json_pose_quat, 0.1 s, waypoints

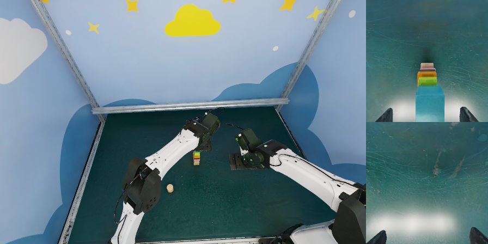R 306 -194 122, 34 -1 -94, -2 -100 0, 92. L 394 -1 140, 39 -1 -92, -2 -100 0, 65. Camera -45 65 832, 65 -1 -76, -5 -100 -3
{"right": {"position": [0.306, -0.194, 0.122], "rotation": [0.002, 0.985, -0.008, 0.172], "gripper": 0.092}, "left": {"position": [0.394, -0.001, 0.140], "rotation": [0.001, 0.980, -0.009, 0.198], "gripper": 0.065}}

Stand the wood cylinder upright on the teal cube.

{"right": {"position": [0.306, -0.193, 0.121], "rotation": [0.002, 0.984, -0.009, 0.178]}, "left": {"position": [0.363, 0.020, 0.185], "rotation": [0.004, 0.979, -0.008, 0.202], "gripper": 0.066}}
